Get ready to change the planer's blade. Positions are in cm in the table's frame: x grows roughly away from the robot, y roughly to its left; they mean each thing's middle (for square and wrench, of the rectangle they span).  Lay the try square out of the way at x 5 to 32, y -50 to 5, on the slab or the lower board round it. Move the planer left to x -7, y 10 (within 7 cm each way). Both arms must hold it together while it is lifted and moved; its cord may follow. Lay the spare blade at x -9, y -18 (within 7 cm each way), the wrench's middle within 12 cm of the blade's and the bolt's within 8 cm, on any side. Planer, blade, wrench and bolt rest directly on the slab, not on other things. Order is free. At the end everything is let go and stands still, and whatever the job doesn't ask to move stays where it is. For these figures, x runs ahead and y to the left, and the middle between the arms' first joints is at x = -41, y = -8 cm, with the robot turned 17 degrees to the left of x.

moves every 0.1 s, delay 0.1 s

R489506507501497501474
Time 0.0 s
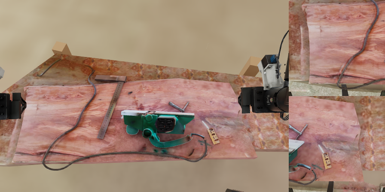C562 R583648326499589546600499506092 L404648317496588546600501505092

R477512513502494501474
R468517517503492502487
R466516516504492503500
R467515516504493503500
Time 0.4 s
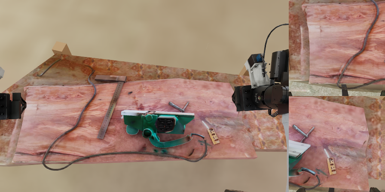C562 R575653331494588547599499514067 L404648317496588546600501505092

R466514515505493503500
R466513515505493503500
R466514514504493503500
R466514515504493503500
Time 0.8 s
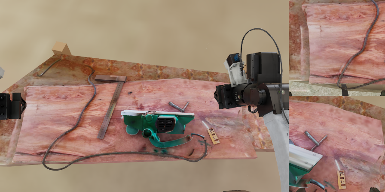C562 R564659337487585551597501524067 L404648317496588546600501505092

R466517516503492503500
R466519517502492503500
R465521517501492503500
R463520517502492503500
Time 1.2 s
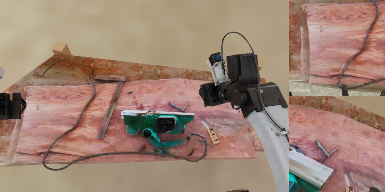C562 R553664343480582554594501533067 L404648317496588546600501505092

R463519516502491504500
R463519515502491504500
R463519515502491504500
R462520515501490504500
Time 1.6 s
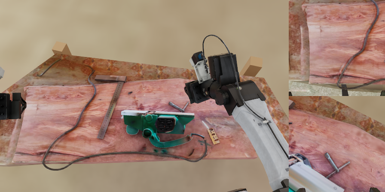C562 R542670349473579555591501542067 L404648317496588546600501505092

R462520515501490503500
R461520515502489503500
R461520514502489503500
R461520514502488503500
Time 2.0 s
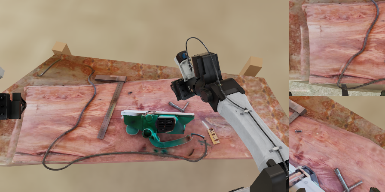C562 R531676356466576555586502550067 L404648317496588546600501505092

R461521514502488503500
R461519515503488503500
R460516515503487503500
R460514516504487503500
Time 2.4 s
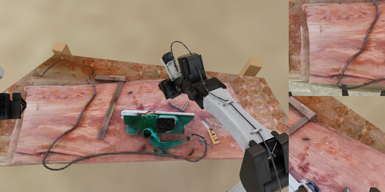C562 R520684361459574553581503558067 L404648317496588546600501505092

R458509519506487503500
R456502522507487504500
R455500522508487505500
R455500522508487505500
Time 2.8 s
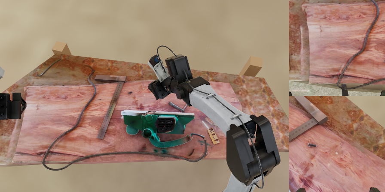C562 R510693366453573550575503567067 L404648317496588546600501505092

R456503521507487505500
R456503521507487504500
R456503521507487504500
R455502521507487505500
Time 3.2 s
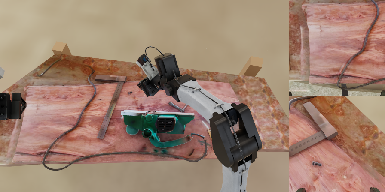C562 R498699372446570547567502574067 L404648317496588546600501505092

R454502521508486505500
R454503521507486505500
R455504520507486505500
R455504519508486505500
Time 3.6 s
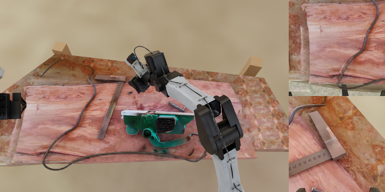C562 R487705379440566544559500581067 L404648317496588546600501505092

R455504519508487505500
R455506518507487505500
R456508517507488505500
R461512513505489504500
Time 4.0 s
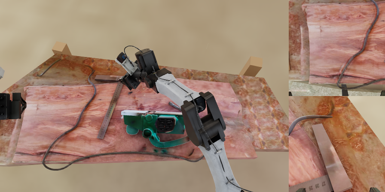C562 R475710386433562541551498586067 L404648317496588546600501505092

R468513509504491503500
R473511506503493503500
R480502503503494503500
R482500502503495502500
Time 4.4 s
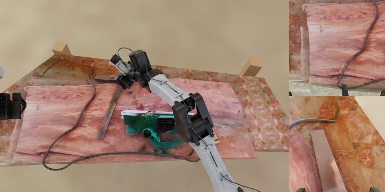C562 R468718390430561538546497589067 L404648317496588546600501505092

R483499502503496502500
R483501502503496502500
R484504500502497502500
R486504500502497502500
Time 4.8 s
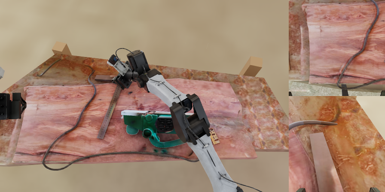C562 R466719391429560538544496589067 L404648317496588546600501505092

R486503500502497502500
R486500502502497502500
R486501502502497502500
R488501500502497502500
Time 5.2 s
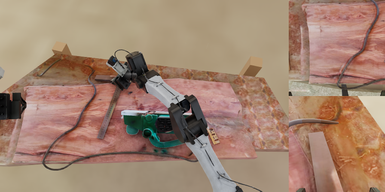C562 R464722392429559538544496590067 L404648317496588546600501505092

R490500498501497502500
R490500497
R490500497
R490500497
R490500496
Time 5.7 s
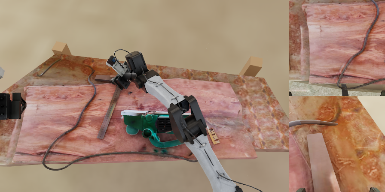C562 R464722392429559538544496590067 L404648317496588546600501505092

R492500496
R494500496
R496500498
R498501499
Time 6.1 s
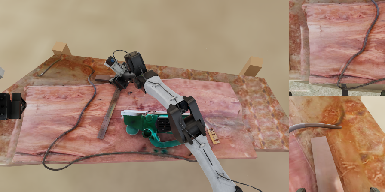C562 R462722391427558537542496591067 L404648317496588546600501505092

hold
hold
hold
R500501500500500499460
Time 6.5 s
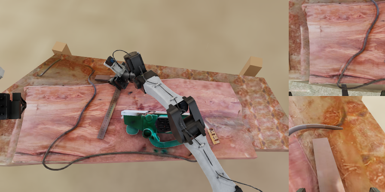C562 R461722391427558536542496591067 L404648317496588546600501505092

R500501500500500499460
R501499501501501500465
R502502500499501499483
R503503500499502499492
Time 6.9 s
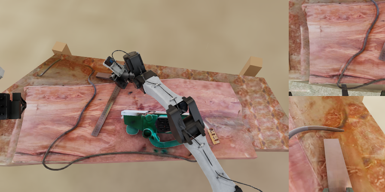C562 R460721391426557536541495591016 L404648317496588546600501505092

R505502502
R505502502
R504502501
R505482501
R505460501
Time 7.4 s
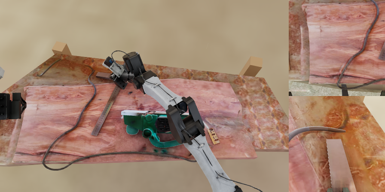C562 R460721391426557536540495591012 L404648317496588546600501505092

R511441500500505500500
R514424504503508503500
R510429507506507504500
R517431507507510505500
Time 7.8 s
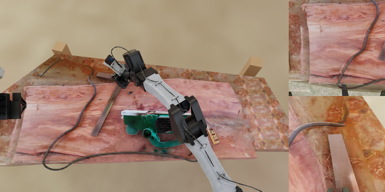C562 R463716389430562536544498590012 L404648317496588546600501505092

R527443505506514505500
R537455503505520504500
R545458506506523504500
R550458508506526504500
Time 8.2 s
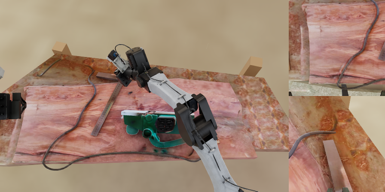C562 R469707387433559546554495584012 L404648317496588546600501505092

R552458510506527505500
R553459510506527505500
R553460509507527505500
R553462509507525505500
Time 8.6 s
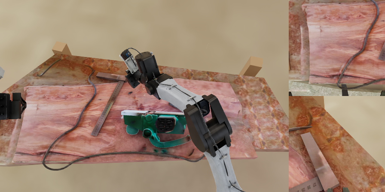C562 R483703387446557562572493569012 L404648317496588546600501505092

R553463508507523504500
R553465507506520504500
R553467506506517504500
R552468504506513504500
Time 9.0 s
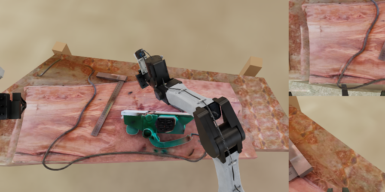C562 R497701387459555572584492554012 L404648317496588546600501505092

R551471503506510504500
R550472502506508503500
R548473501506507503500
R546473499506505503500
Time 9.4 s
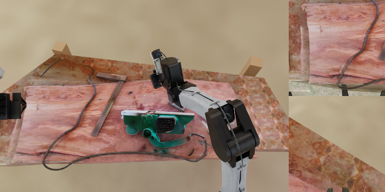C562 R513700387467554577589492544012 L404648317496588546600501505092

R544474499506504503500
R543475498506504503500
R542475498506503502500
R542477497507505502500
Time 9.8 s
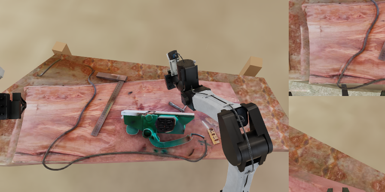C562 R528700386472554580593493537012 L404648317496588546600501505092

R542477497507506502500
R542480495507509502500
R542482495507511502500
R543483495507513502500
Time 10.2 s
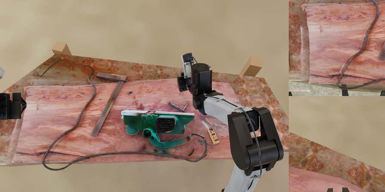C562 R542700385479552583596493529012 L404648317496588546600501505092

R546484496507516502500
R549484496507518502500
R550483496507519502500
R550485496507520502500
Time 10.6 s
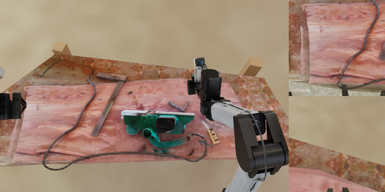C562 R554702382490550586599493516012 L404648317496588546600501505092

R550487496508520502500
R545496496507518502500
R540506496506516502500
R528516498504511502500
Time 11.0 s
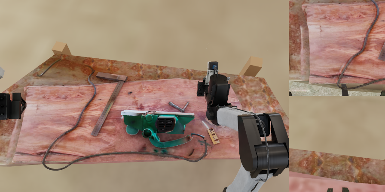C562 R567703381504545589600494498012 L404648317496588546600501505092

R519526498501507501500
R513528498499505501500
R510516499500504501500
R509509500501504501500
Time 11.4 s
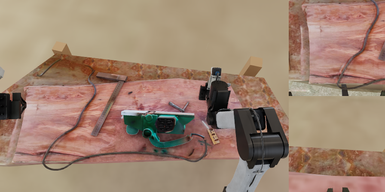C562 R571712380509544589600495493012 L404648317496588546600501505092

R509507501502503500500
R509509501502503500500
R509510500501503500500
R508508500
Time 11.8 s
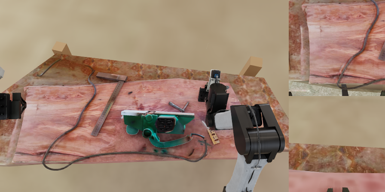C562 R571715380509543590600495492012 L404648317496588546600501505092

R508505501501503500500
R508505501501503500500
R508505501501503500500
R508503501
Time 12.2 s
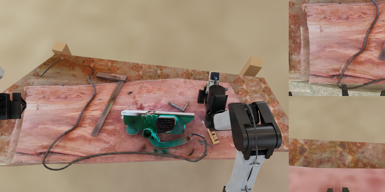C562 R571718380509543590600495492012 L404648317496588546600501505092

R508500501
R508497501
R508496501502503500500
R508496501502503500500
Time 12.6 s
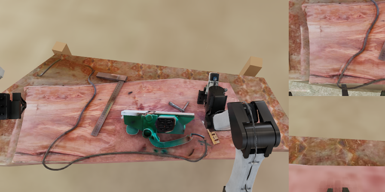C562 R571719380510544589600495492012 L404648317496588546600501505092

R507498501
R505499500
R502499501
hold
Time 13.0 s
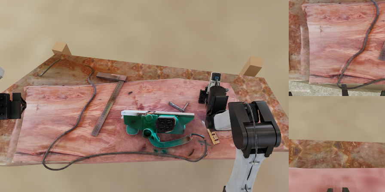C562 R573719380512543590599495489012 L404648317496588546600501505092

hold
hold
R500499500500499500539
R500498500500499500539
R497477501500498500519
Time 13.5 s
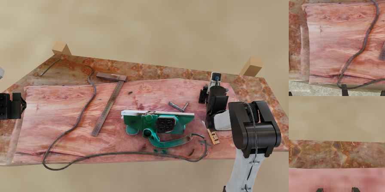C562 R573719380512543590599495489040 L404648317496588546600501505092

R493456501500496500500
R480442506502491500500
R468433513507485500500
R456451516506480500500
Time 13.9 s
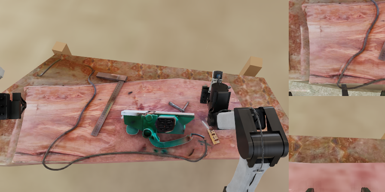C562 R573714378512549586599494490050 L404648317496588546600501505092

R446467516504475499500
R439475515503472499500
R438477515503471499500
R438480514503471499500
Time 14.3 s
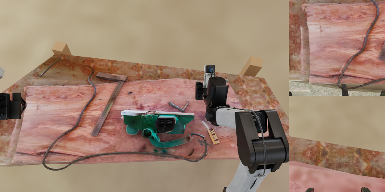C562 R562709380495550586599494508050 L404648317496588546600501505092

R437485513502470499500
R437491511501470499500
R437492509501471499500
R437491508501471499500
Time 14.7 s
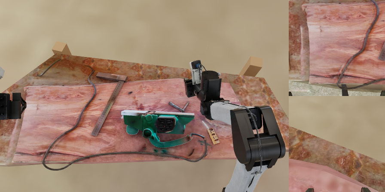C562 R547708383475552582595495532050 L404648317496588546600501505092

R436490508501472499500
R437489507502472499500
R437489506502473500500
R437489505502473500500
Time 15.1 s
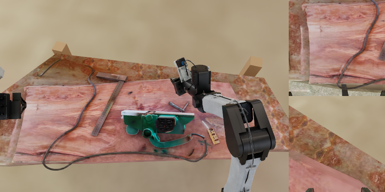C562 R532710385458555572585495553050 L404648317496588546600501505092

R438489505502473500500
R438489504503473500500
R438489504503473501500
R438489503503474501500
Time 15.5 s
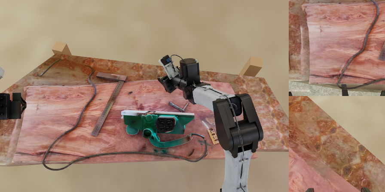C562 R517711387445558560572497569050 L404648317496588546600501505092

R438489502503475501500
R439488501503479502500
R439488501503481502500
R440488501503485502500
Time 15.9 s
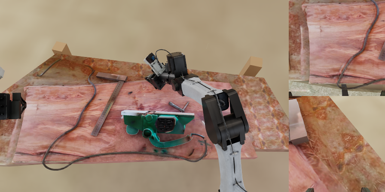C562 R502713389435560548558498581050 L404648317496588546600501505092

R440489501504488503500
R441490501503491503500
R443491501502493502500
R445494503502495502500
